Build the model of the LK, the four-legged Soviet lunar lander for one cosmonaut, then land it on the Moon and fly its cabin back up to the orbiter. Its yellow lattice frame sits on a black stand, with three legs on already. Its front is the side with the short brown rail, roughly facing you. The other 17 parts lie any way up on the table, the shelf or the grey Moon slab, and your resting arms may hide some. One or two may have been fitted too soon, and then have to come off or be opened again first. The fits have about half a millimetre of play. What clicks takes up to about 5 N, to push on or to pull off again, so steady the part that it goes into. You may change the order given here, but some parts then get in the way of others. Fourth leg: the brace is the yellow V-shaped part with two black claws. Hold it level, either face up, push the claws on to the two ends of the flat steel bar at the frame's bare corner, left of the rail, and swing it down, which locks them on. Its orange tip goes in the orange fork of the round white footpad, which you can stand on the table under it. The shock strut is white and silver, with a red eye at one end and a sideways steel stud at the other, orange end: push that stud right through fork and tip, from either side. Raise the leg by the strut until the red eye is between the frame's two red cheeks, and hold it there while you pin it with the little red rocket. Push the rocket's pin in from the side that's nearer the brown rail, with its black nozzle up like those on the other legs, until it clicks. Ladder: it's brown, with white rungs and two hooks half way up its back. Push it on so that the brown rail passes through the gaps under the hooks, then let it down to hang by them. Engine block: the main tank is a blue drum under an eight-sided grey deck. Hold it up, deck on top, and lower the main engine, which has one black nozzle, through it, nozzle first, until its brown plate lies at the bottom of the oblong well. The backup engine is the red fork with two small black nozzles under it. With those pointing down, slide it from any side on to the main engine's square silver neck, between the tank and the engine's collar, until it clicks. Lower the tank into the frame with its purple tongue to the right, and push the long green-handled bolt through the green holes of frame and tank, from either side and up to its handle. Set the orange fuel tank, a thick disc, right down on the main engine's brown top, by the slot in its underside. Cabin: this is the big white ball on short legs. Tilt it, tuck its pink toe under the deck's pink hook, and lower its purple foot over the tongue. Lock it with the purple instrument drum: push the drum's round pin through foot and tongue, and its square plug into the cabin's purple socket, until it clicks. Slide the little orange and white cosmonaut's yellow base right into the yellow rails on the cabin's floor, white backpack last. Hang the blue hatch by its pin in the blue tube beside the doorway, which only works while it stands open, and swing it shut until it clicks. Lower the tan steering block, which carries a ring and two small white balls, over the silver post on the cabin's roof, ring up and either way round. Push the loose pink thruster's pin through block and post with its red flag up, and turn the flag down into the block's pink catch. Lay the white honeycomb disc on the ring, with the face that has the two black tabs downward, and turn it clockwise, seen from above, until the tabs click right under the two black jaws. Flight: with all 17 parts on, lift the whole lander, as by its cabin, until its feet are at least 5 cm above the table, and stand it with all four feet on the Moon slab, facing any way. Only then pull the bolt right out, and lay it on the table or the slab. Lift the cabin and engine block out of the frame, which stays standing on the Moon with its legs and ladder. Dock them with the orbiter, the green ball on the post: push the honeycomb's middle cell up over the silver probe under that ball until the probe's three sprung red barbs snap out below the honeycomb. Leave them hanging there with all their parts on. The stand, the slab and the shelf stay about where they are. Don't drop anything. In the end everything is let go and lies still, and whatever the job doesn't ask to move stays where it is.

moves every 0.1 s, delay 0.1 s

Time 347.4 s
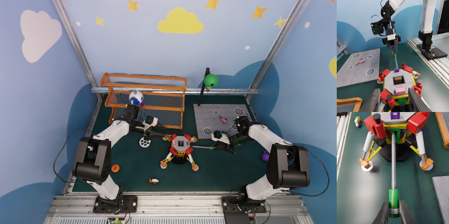C550 R566691342429571502507505600015 L501663350598513488487513402042

R503498504506500497490
R503498504505500497490
R503499503505500497490
R503499503504500497490
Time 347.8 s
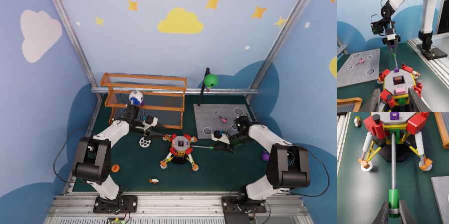C550 R566691343429571503508504600015 L501663350598513488487513402042

R503499503504500497490
R503499503504500497490
R503499503505500497490
R503499503505500497490
R503499503504500497490
R503500502503500497490
R503501501503500497490
R503501501503500497490
R503501501503500497490
R503501501503500497490
R503500501503500497490
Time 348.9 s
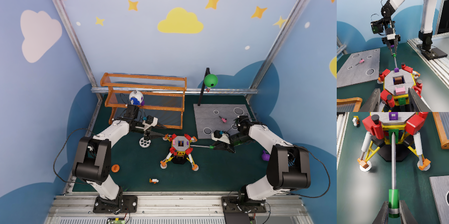C550 R566690343430571504508502600015 L501663350598513488487513402042

R502501501502499498490
R501502500
R501502500
R501502500
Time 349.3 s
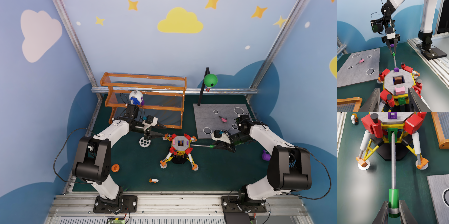C550 R567690344431572505508500600015 L501663350598513488487513402042

R501502500
R500502499
R501502499
R500502500
R500502500
R500502500
R500502499
R500502499
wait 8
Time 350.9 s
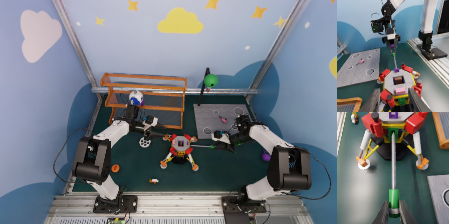C550 R567690343431572505507500600015 L501663350598513488487513402042

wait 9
R496500502
R492499503500501500490
R493499503
R493499503
R493498502
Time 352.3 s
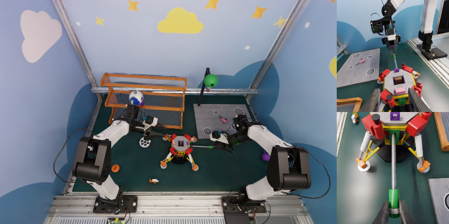C550 R564691344431573504506499600015 L501663350598513488487513402042

R493498502
R493497501
R492498500500501501490
R492498499
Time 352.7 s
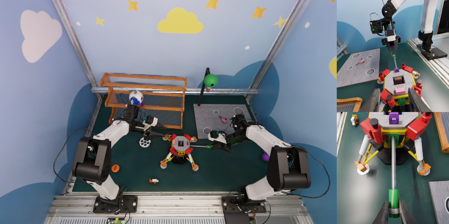C550 R562691344431572504506500600015 L501663350598513488487513402042

R495497499
R498497499
R500497499
R500497499
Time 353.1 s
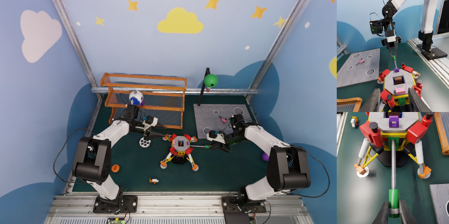C550 R560691344430572504506500600015 L501663350598513488487513402042

R500497499
R500497499
R500497499
R500497499
R500497499
R500497500
R500497500
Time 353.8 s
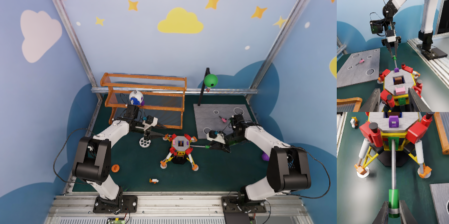C550 R560691344431572504507500600015 L501663350598513488487513402042

R500497500
R500497500
R500497500
R500497500
R496497501
R491497503501501500490
R487497503
